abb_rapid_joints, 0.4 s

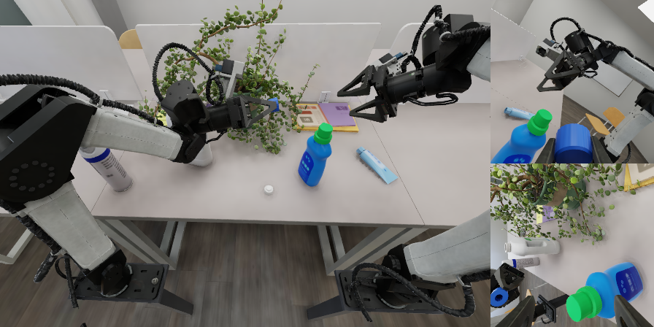R joints -8 88 84 -59 -47 15, 360 -236 257, 41 68 -61, 1 -67 -74, 71. L joints -32 101 51 68 51 -51, 306 -38 282, 9 -98 20, -80 4 59, 30. Camera -86 2 548, 64 3 -77, 3 -100 -1
T_ROB_R: MoveAbsJ [-8.2,87.8,84.3,-58.9,-47.1,14.8], vmax, fine, tool0;
T_ROB_R: g_MoveTo 71.2;
T_ROB_L: MoveAbsJ [-32.3,100.7,50.9,67.8,50.7,-51.0], vmax, fine, tool0;
T_ROB_L: g_MoveTo 30.2;

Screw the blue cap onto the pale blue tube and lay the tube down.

T_ROB_R: MoveAbsJ [-17.2,95.0,79.1,-53.4,-31.2,-25.7], vmax, fine, tool0;
T_ROB_R: g_MoveTo 71.4;
T_ROB_L: MoveAbsJ [-32.2,100.6,50.5,67.8,50.8,-50.9], vmax, fine, tool0;
T_ROB_L: g_MoveTo 23.4;
